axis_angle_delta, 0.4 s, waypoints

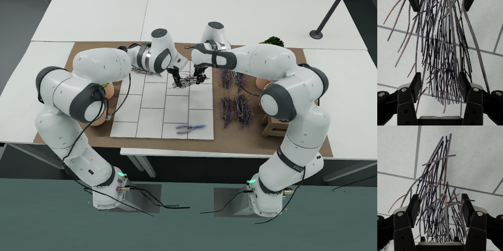R 527 -35 109, -5 20 -98, -97 -24 0, 58. L 504 63 108, 5 -19 -98, -97 -24 0, 57. Camera -239 -29 1036, 45 2 -89, 5 -100 0

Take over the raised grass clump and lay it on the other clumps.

right position: 0.1 0.4 -0.3; rotation: 0.57 -0.68 0.47 0.1; gripper: 1.7
left position: 0.1 -0.2 0.3; rotation: -0.74 -0.66 0.11 0.3; gripper: 1.8
